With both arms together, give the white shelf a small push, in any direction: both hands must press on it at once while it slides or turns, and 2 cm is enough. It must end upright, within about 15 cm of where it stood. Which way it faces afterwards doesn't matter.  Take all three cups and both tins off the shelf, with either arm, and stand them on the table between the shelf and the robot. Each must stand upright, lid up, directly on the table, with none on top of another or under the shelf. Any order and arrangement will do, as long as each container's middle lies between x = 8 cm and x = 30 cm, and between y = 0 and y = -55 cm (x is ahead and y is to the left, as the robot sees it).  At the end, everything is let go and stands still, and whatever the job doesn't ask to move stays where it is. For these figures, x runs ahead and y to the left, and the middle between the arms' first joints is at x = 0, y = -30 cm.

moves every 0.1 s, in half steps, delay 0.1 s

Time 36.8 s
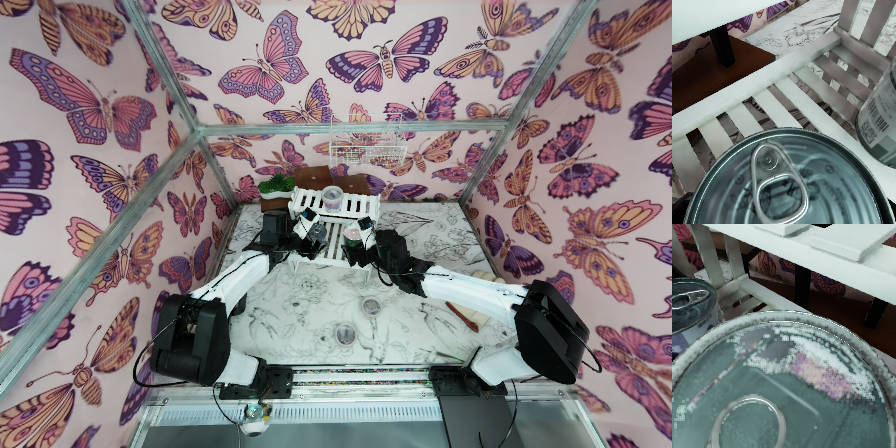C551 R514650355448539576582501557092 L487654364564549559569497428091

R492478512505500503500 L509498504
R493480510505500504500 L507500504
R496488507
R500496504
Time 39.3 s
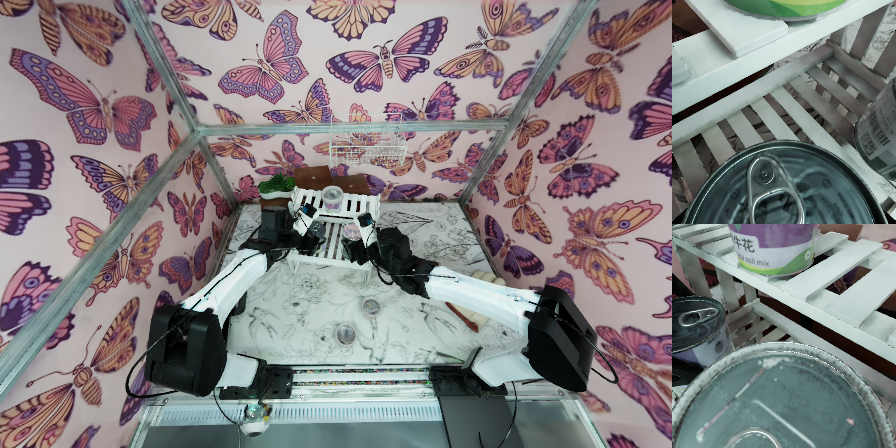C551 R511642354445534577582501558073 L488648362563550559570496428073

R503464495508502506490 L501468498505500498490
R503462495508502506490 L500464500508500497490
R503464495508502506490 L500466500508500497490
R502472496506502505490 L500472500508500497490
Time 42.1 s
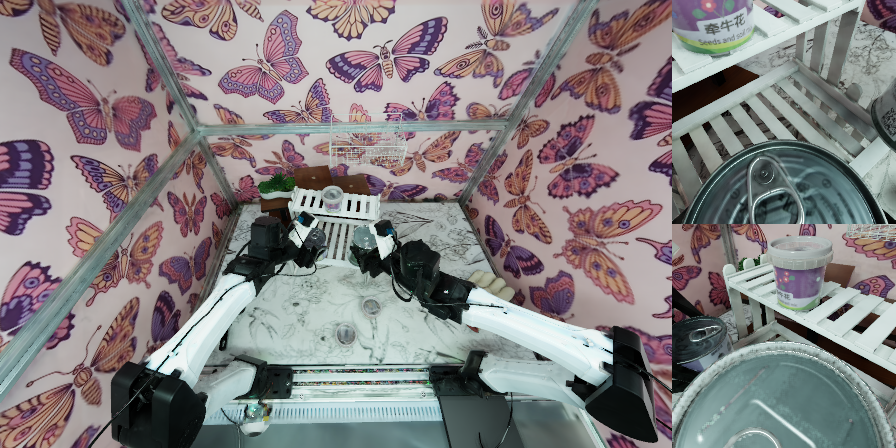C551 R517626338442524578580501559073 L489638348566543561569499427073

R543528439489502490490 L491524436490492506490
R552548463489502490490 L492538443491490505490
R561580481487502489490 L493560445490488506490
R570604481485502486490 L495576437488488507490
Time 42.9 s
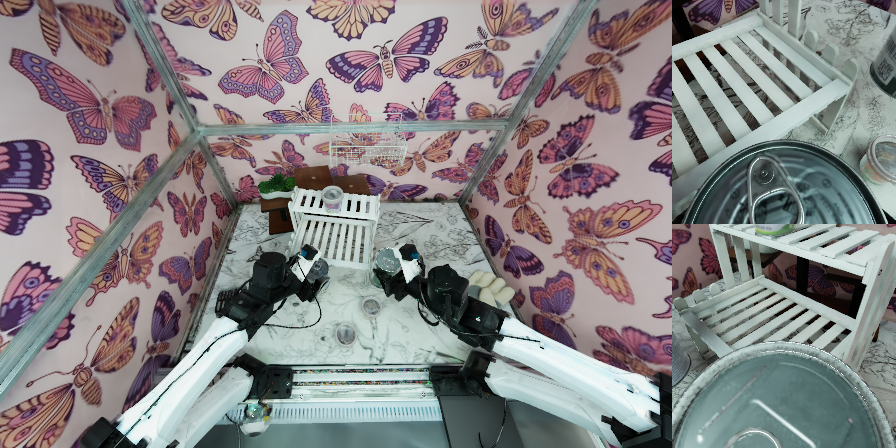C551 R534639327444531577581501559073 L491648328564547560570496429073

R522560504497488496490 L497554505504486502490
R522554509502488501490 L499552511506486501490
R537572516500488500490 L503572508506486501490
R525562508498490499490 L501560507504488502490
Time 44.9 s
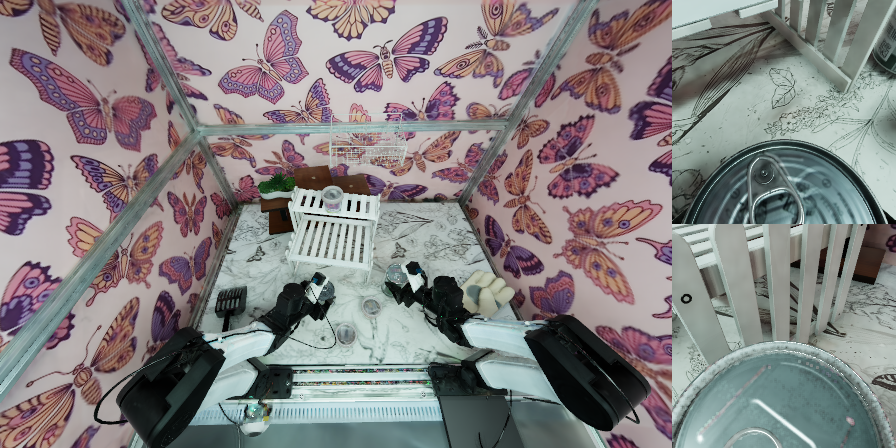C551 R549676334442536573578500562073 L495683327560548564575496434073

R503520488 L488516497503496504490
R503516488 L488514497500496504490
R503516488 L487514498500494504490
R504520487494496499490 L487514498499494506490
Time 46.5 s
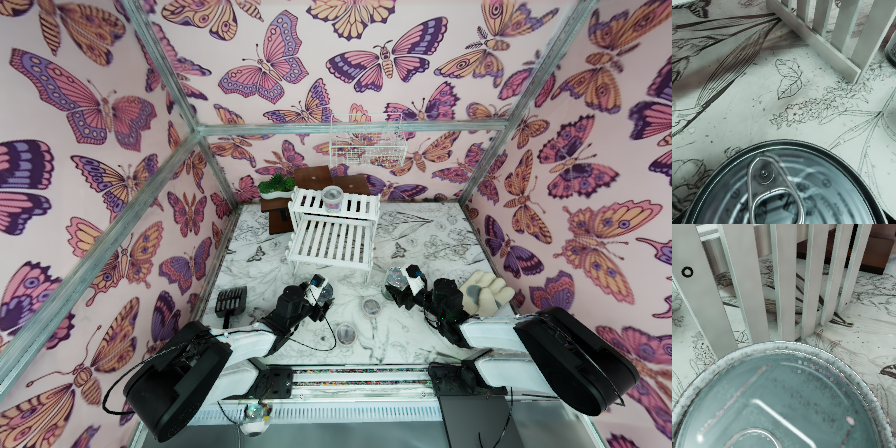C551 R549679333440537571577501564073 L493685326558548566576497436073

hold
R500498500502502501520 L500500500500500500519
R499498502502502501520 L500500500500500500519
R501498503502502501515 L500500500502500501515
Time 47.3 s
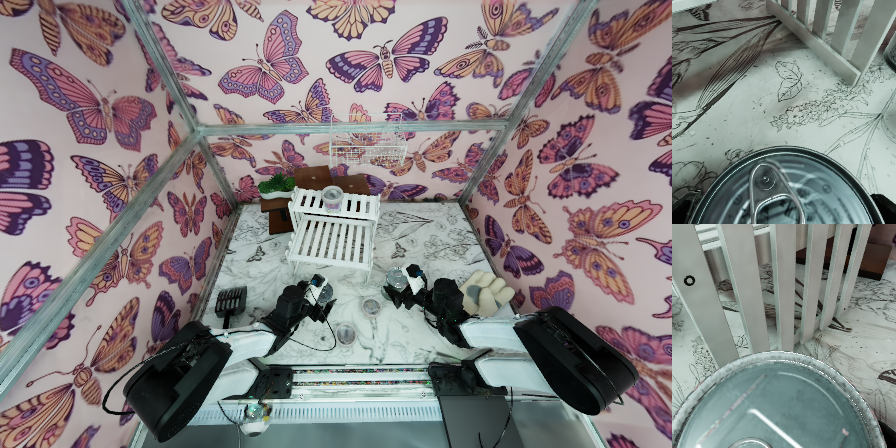C551 R549678333440535572577501564092 L493685327558548566576497435090

R501506498
R507484490498500499483 L494482490499500502485
R512460484498500499483 L486460482497500501485
R521428475495500496506 L480426481497498501505
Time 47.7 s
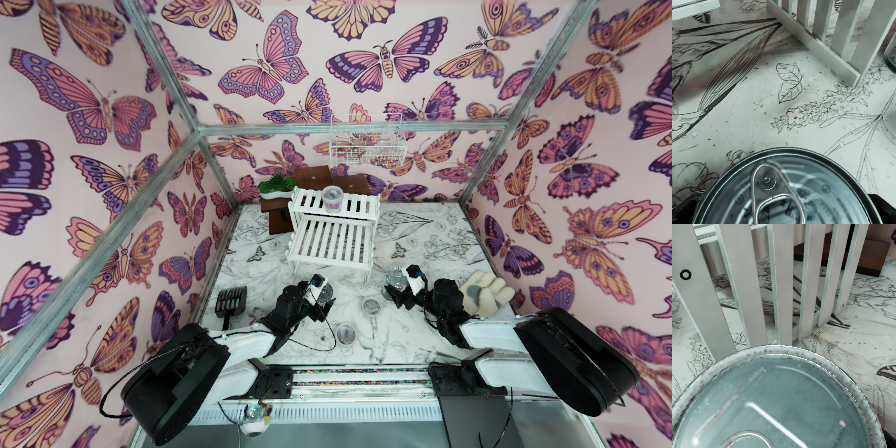C551 R550677333440535572577501563080 L493683326558546567576498435081

R526418470488498492515 L477416482491498505514
R526416470471498481511 L484410501484496510509
R524426465456498472500 L486412515475494515500
R517462461451496469500 L489432519472492515500
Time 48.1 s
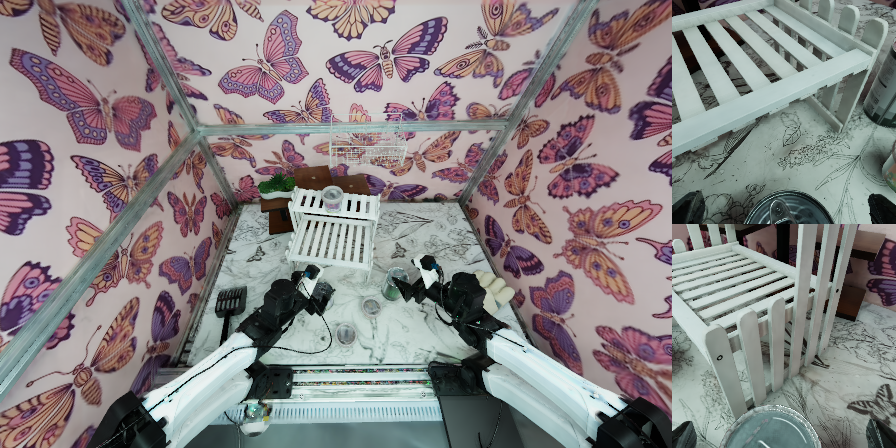C551 R552658332441528576578497562091 L493664327560538571576499436090

R518498458451496472500 L488446516475492515500
R518524458455498474500 L486462511475492515500
R517526466466498479500 L485478508479494512500
R511512477480498486500 L487466514482492509500
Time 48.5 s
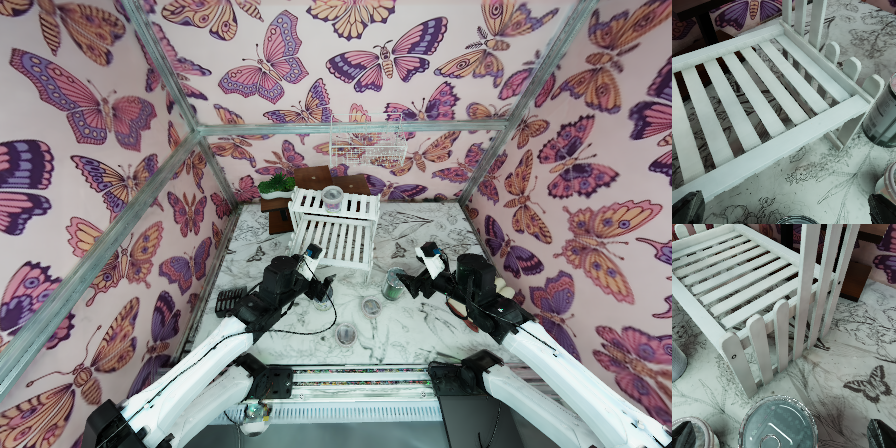C551 R554649329445548568578500563092 L493647332556545569578499438090

R509506482488498492500 L489454517485492508500
R504502487494498495500 L493436523486492506500
R503494490 L493448519488492505500
R501490494 L490452520487492505500
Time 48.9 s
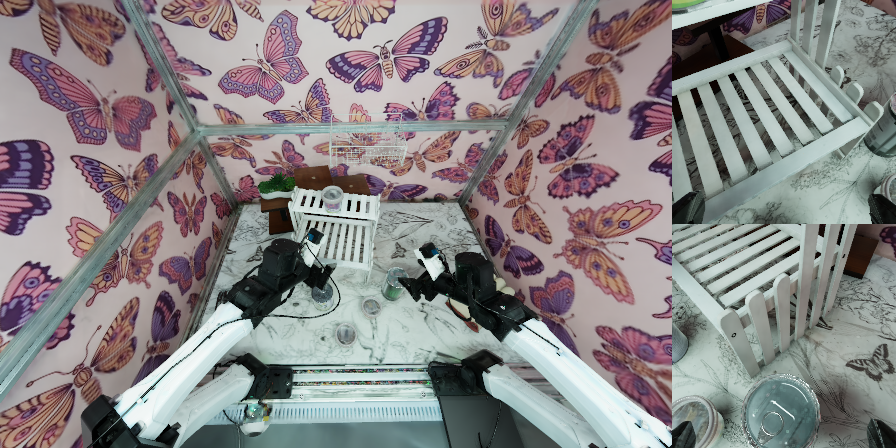C551 R555651327447554565578501563092 L494637336554548569579499439090

R502488496 L489456522484490505500
R501490498 L491440531484488505500
R501494498 L490452524487490505500
R499496497 L491458527487488505496
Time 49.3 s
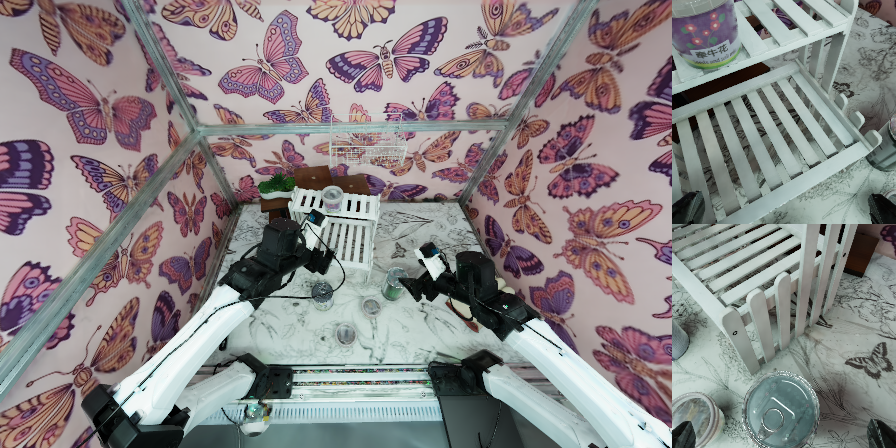C551 R555650327447555564577500563092 L494626340551550570581499441090

R498496499 L489462532483486507500
R500496500 L492450543481484506500
L490460535485486504500
L489470537482486505500
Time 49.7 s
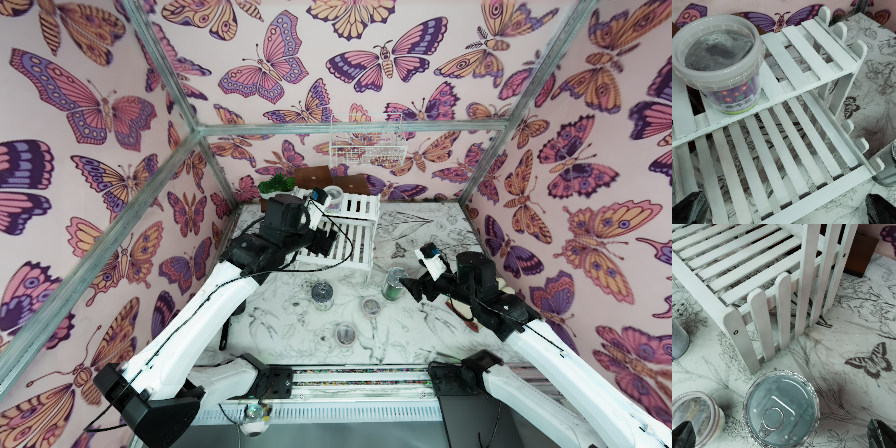C551 R556650326447555564577500564092 L495616347548552571583500444087

L489482537481484506500
L491480545481484506500
L490486538482484505500
L486492524482486505500
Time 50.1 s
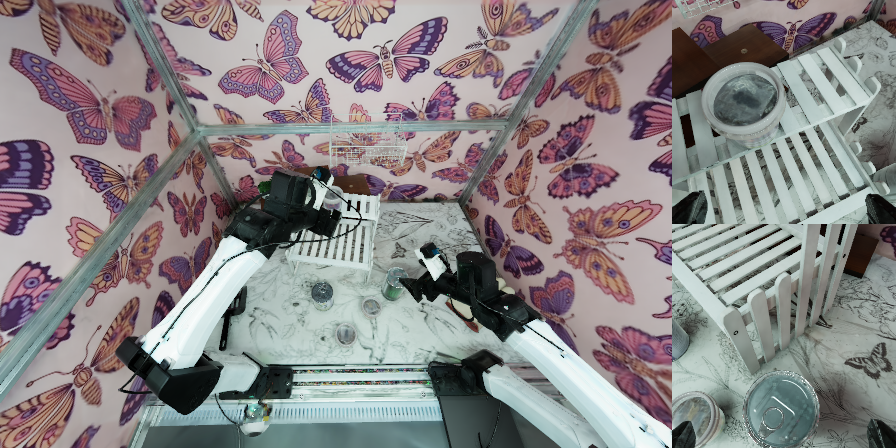C551 R556650326447555564577500564092 L496609355543555571586499448087

L486498520485488504500
L487504518485488504500
L487508518485488504500
L487510518487488503500
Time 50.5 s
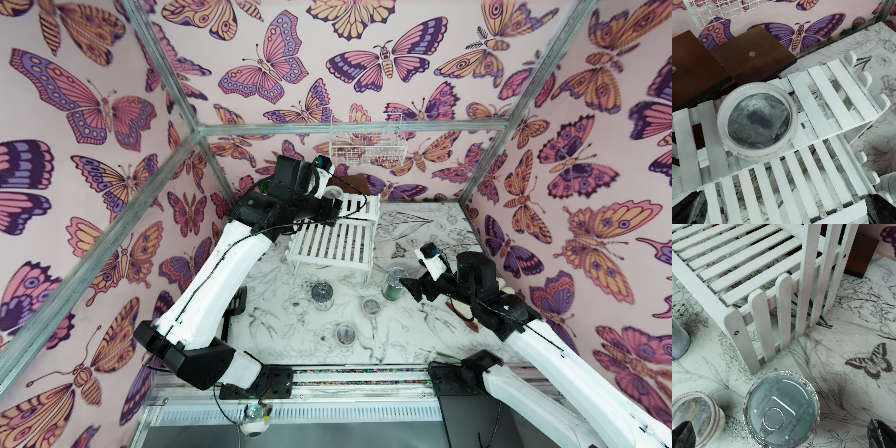C551 R555650326447555564577500564092 L496606358541557571587499451087

L488510516487490503500
L488508514488490501500
L489504517488490501500
L488508512490490502500
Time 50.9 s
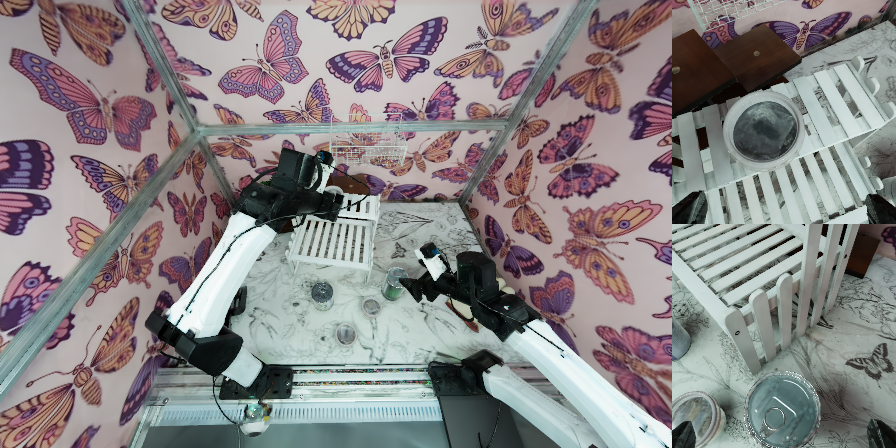C551 R555650326447555564577500564092 L497605361538559571588499453087

L488512507490492502500
L486516502490492502500
L487514503491494500500
L489512504491494500500
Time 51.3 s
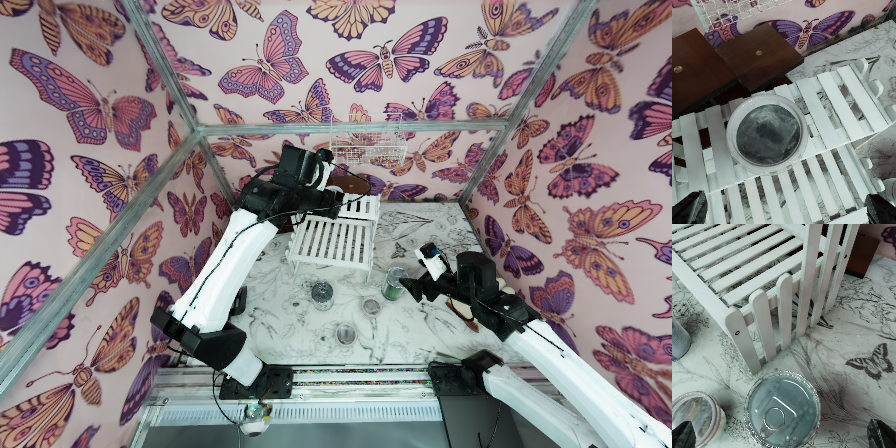C551 R555650326446555564577500564092 L496605362537560570589499454087

L489510504493494501500
L492510503494494499500
L496508500
L496504500
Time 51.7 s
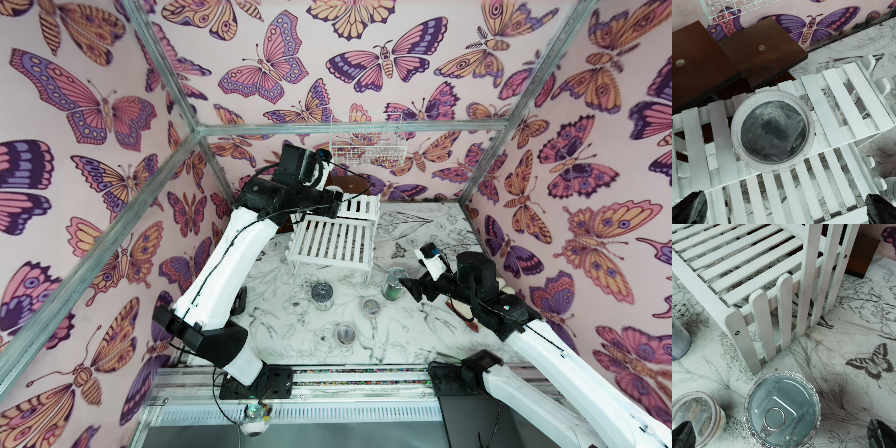C551 R555650326447555564577500564092 L495606362536562570590498456087

hold
hold
hold
hold
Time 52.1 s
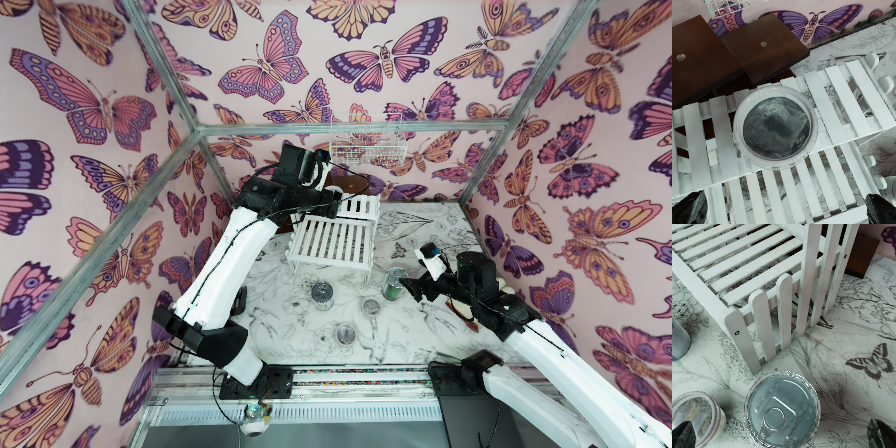C551 R555650326447555564577500564092 L495607362535563569590497457087

hold
L503514521
L502530541500498500500
L511544554
L521548557
L527544549
L521524535
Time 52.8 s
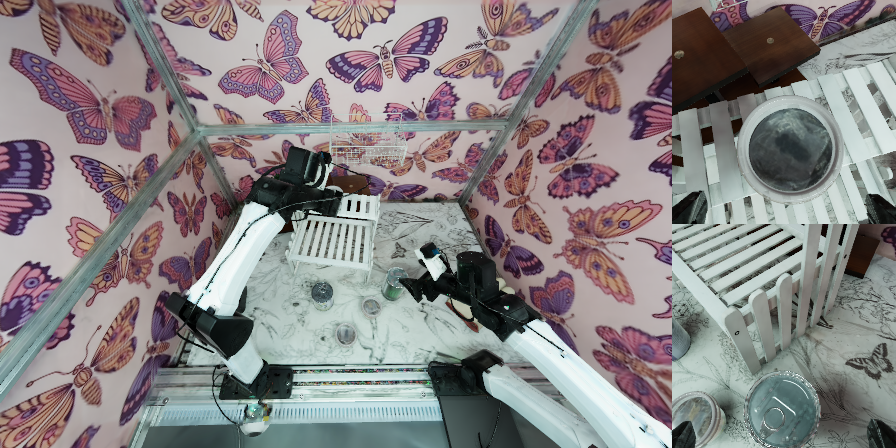C551 R555650326447555564577500564092 L495613369533565569591497459087

L517518528505504498500
L517514524505504498500
L517518524
L515524523
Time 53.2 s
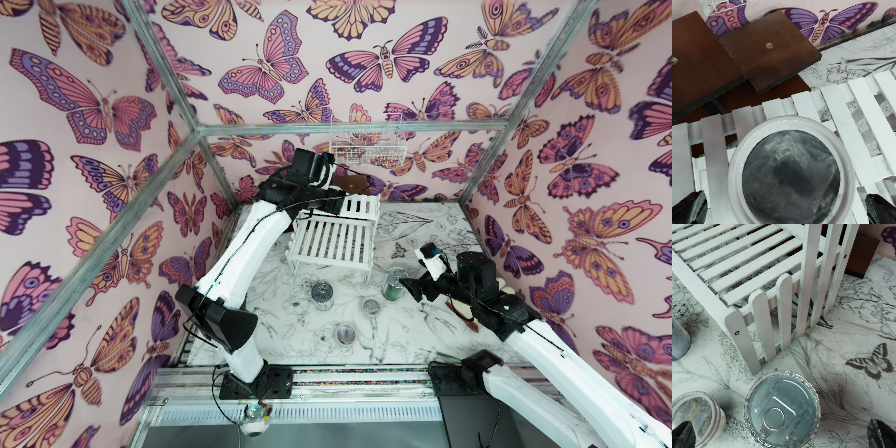C551 R555650326447555564577500564092 L497615373533564570591497459087

L514524520
L514522518
L514518518
L514520518
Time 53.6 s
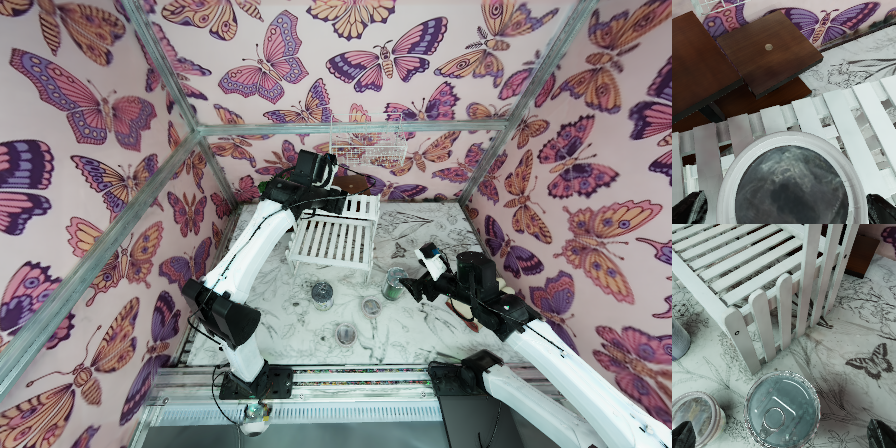C551 R555650326447555564577500564092 L498618376533563570591497459087

L513518515
L510514512
L508510506
L507508504
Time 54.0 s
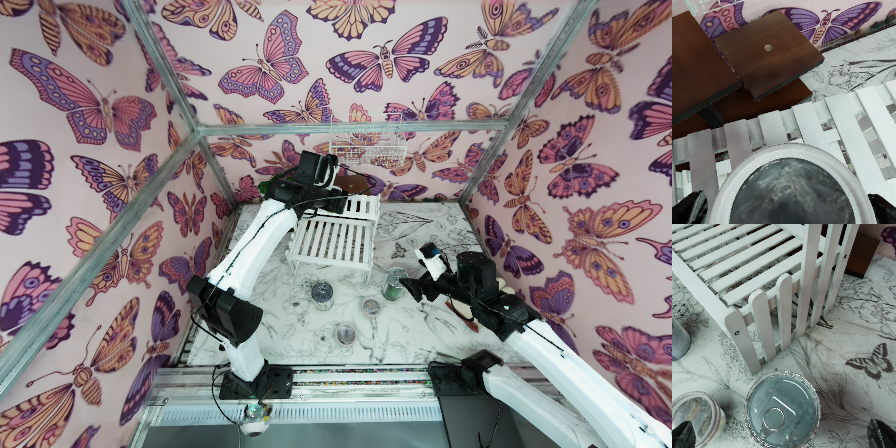C551 R555650326447555564577500564092 L499619377533564570591497459087

L507508504
L507508504
L505506503
L504504502
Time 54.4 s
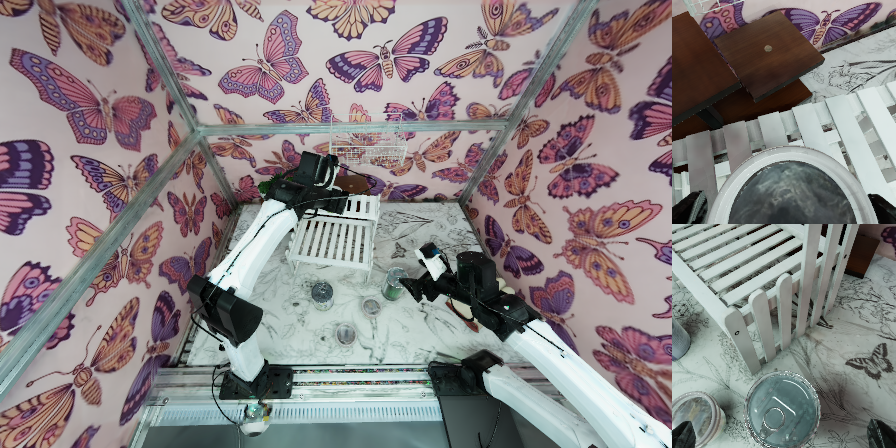C551 R555650326447555564577500564092 L499620378533563570591497459087

L504504502
L503502499
hold
hold
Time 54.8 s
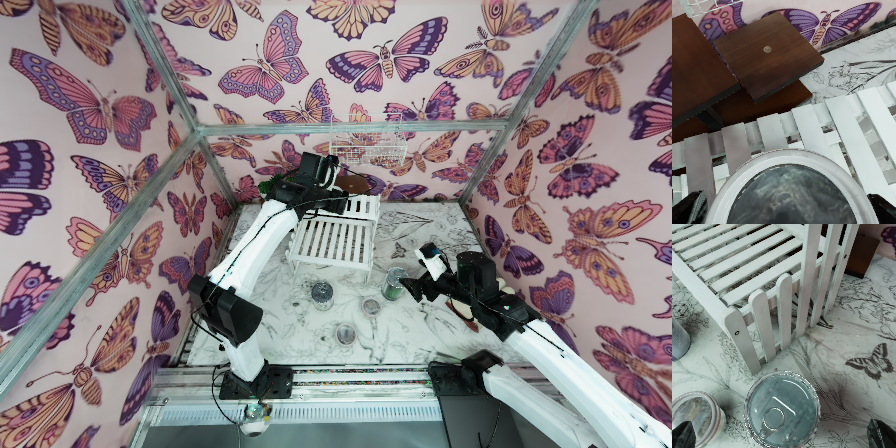C551 R555650326447555564577500564092 L500620378534563570591498458087

L501500498500500500468
L500500500500500500468
L500500500500500500482
L500500500500500500486
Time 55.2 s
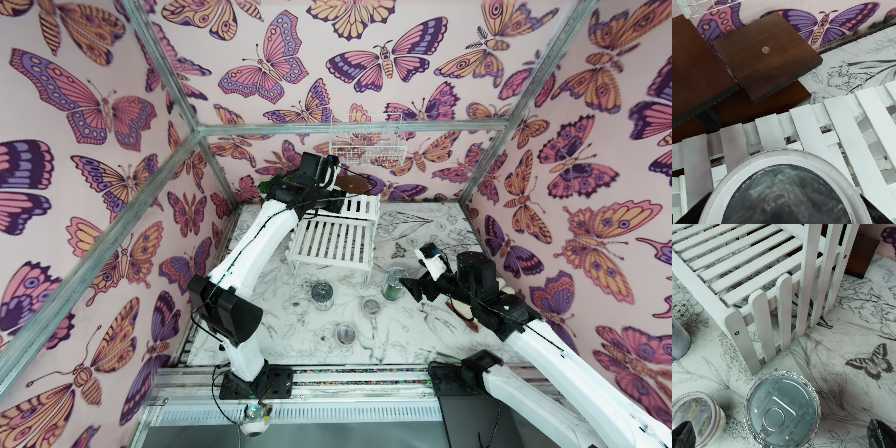C551 R555650326447555564577500564092 L500620378534563570591498458069

L500500500500500500486
L500500500500500500486
L500486496
L499470493
L499450484
L496430476
L496440476
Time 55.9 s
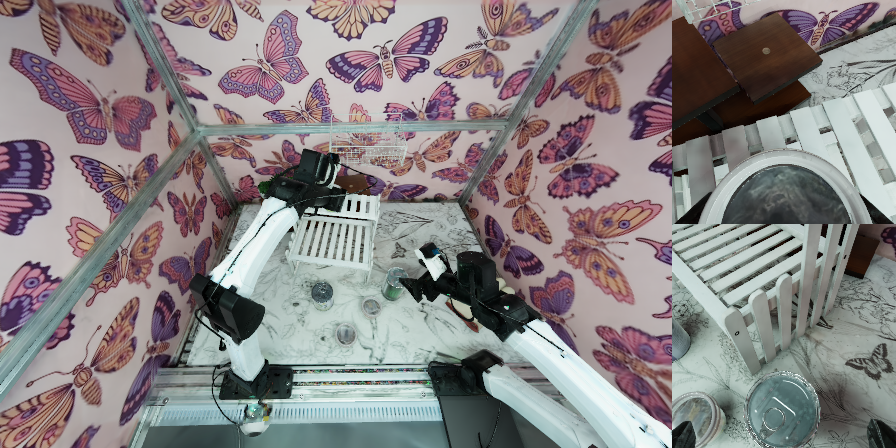C551 R555650326447555564577500564092 L500619378534563570591498458069

L497464479
L499490484
L499498488
L500494491
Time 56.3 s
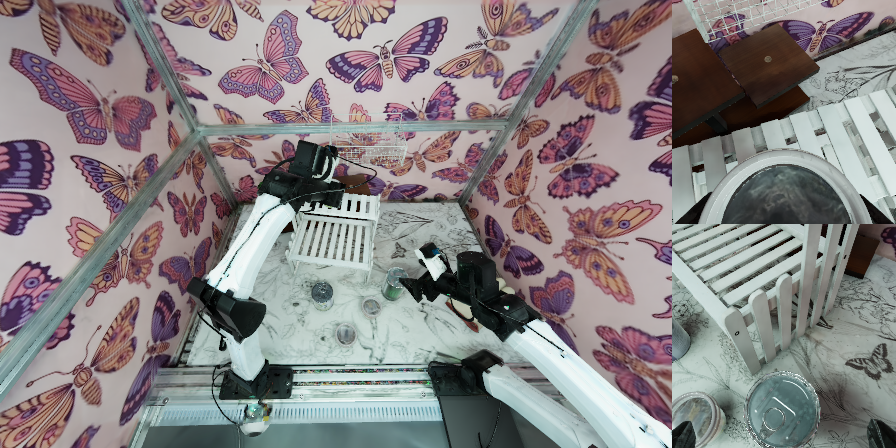C551 R555650326447555564577500564092 L499612376534562570591498458069

L501490494
L502488496
L502486496
L504490497
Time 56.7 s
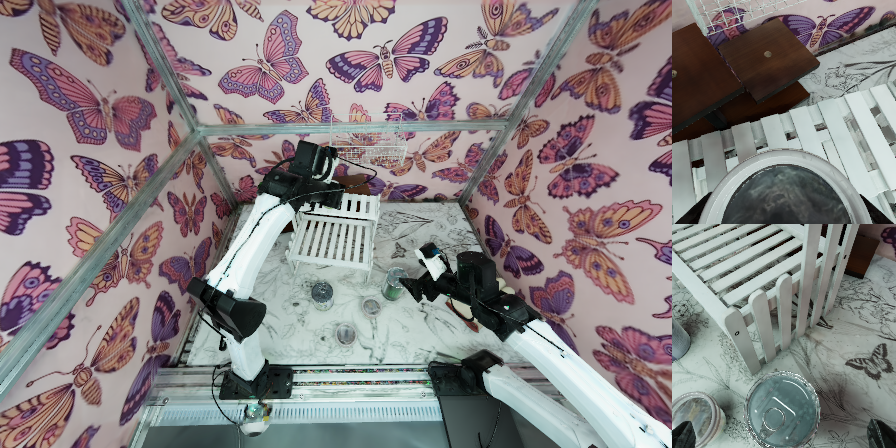C551 R555650326447555564577500564092 L499613376534564569591498458069

L503496499
hold
hold
hold
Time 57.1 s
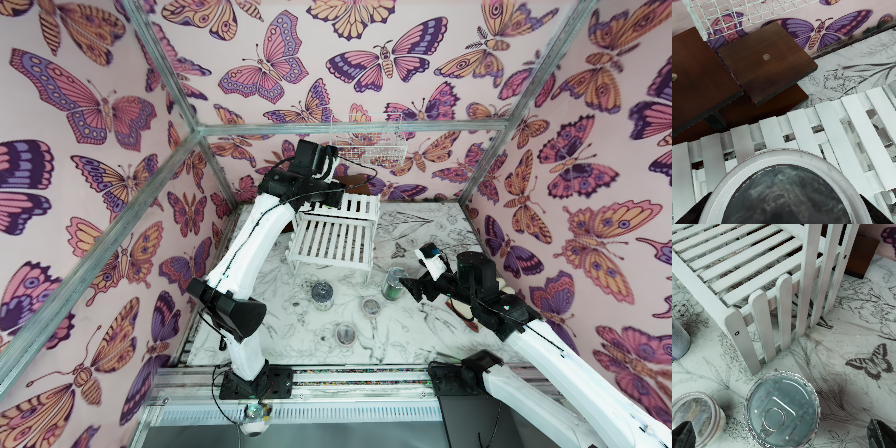C551 R555650326447555564577500564092 L499612375534563570591498458069

L491498478
L484498456500496500490
L474496430
L469478413506494496490
L464464414512494495490
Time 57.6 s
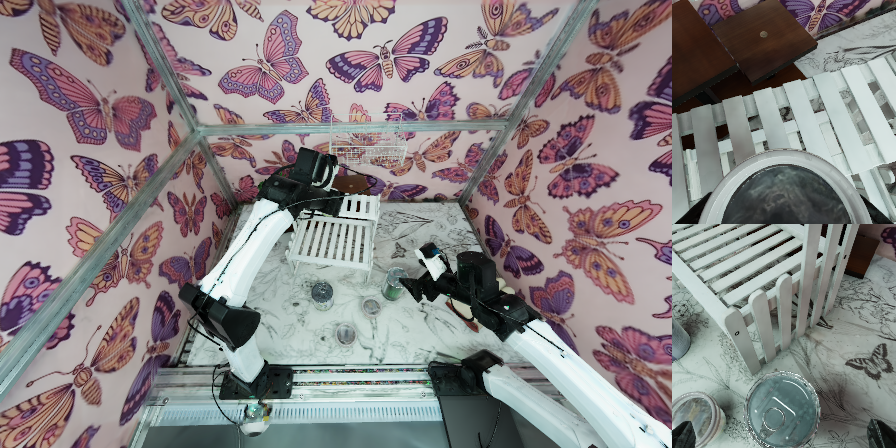C551 R555650326447555564577500564092 L497616369532567566591498458069

L463468417512494495490
L463482422511494496490
L462498423507494499490
L460516427505492498490
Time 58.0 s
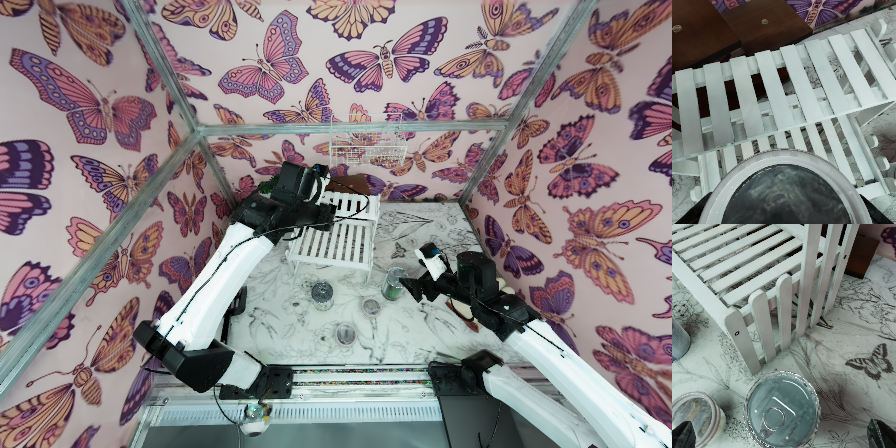C551 R555650326447555564577500564092 L492613354532565569591498459069

L457524432505492498490
L457532437505492498490
L459544451508492497490
L462554464508492497490
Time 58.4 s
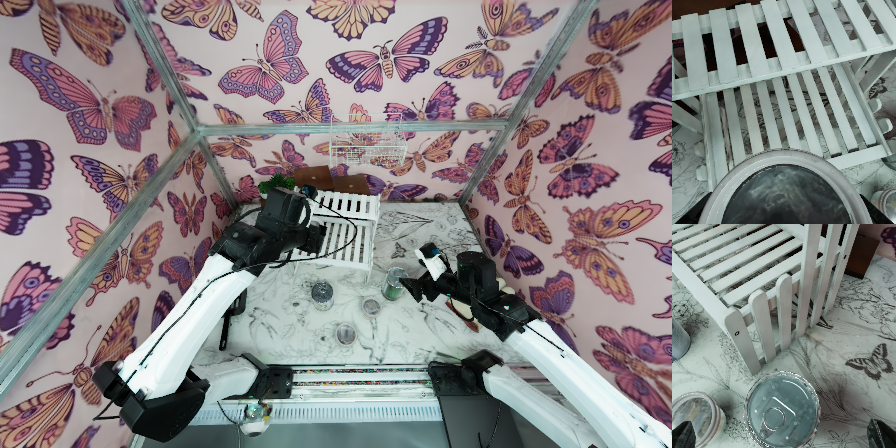C551 R555650326447555564577500564092 L486619342530566569592498461069

L462560473508492497490
L465562485508492497490
L463564493511492496490
L462566499511492496490
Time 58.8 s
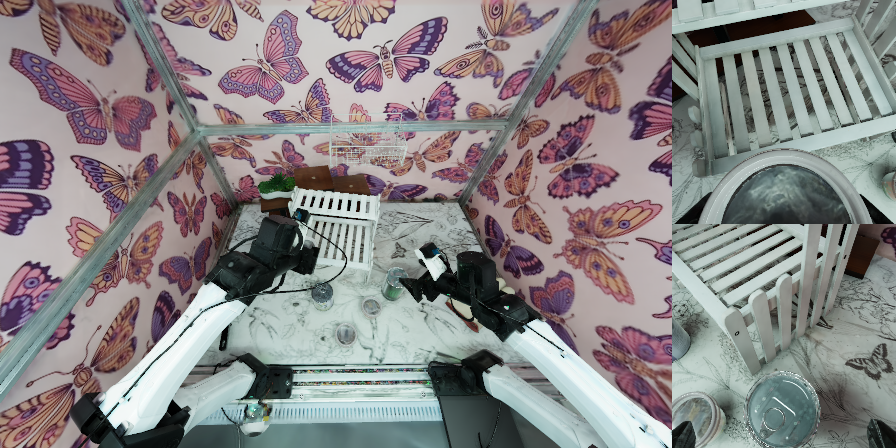C551 R555650326447555564577500564092 L481631335529567569593498463069

L464568500511492496490
L469564500511496496490
L471564499512498495490
L471564499511498496490
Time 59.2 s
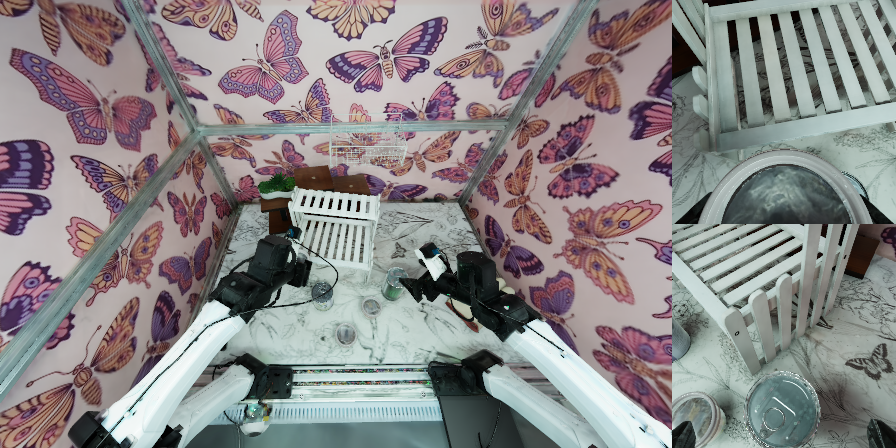C551 R555650326447555564577500564092 L475643333525567570595498468069

L472566498511500496490
L475566497513500497490
L473568496513500497490
L475568497513502497490
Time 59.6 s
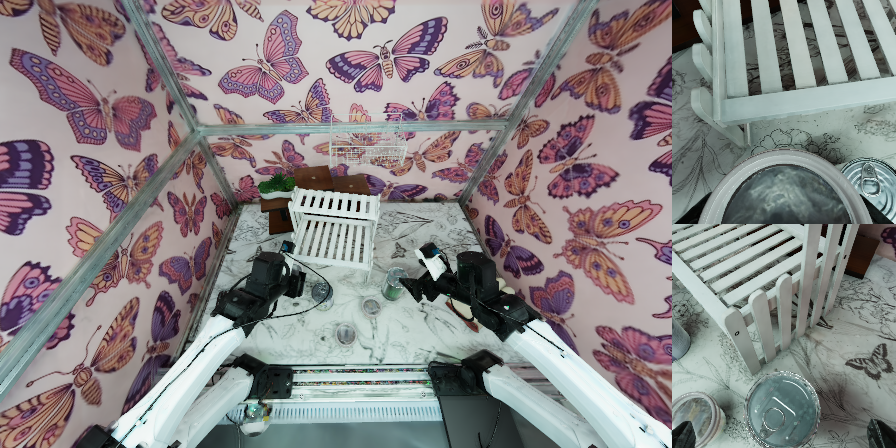C551 R555650326447555564577500564092 L468658331522567571596498472069

L474566498513502497490
L478566500513502497490
L479568501513502497490
L483562503513504497490
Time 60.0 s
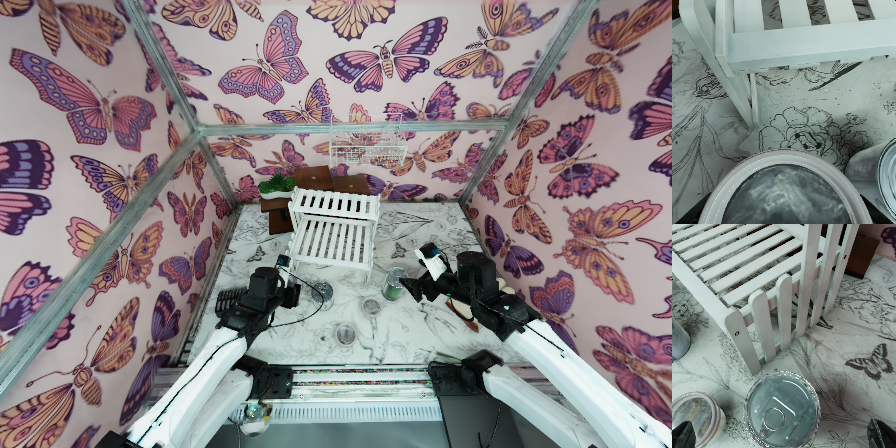C551 R555650326447555564577500564092 L464670329521567571597498474069

L488552505513504497490
L497540510513506497490
L502534510513506497490
L502526510512504499490
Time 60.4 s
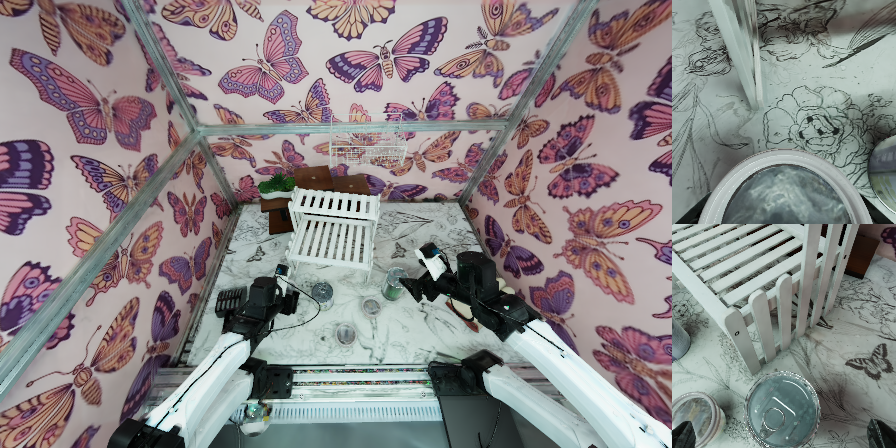C551 R555650326447555564577500564092 L461683327521567572597497475069

L500520509512504499490
L500510509512504499490
L499510506509504500490
L501512503507504499490
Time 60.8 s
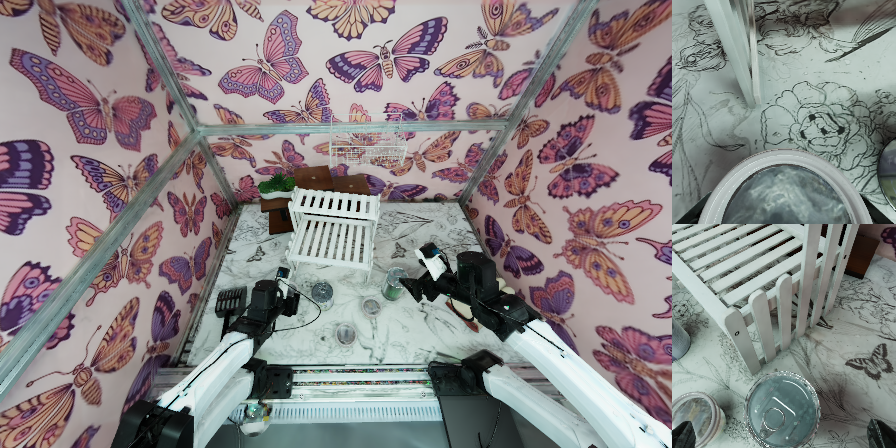C551 R555650326447555564577500564092 L461686328521565573597497474069

L500518500506504501490
L499522497504502500490
L498520499504502500490
L500512500507502499490
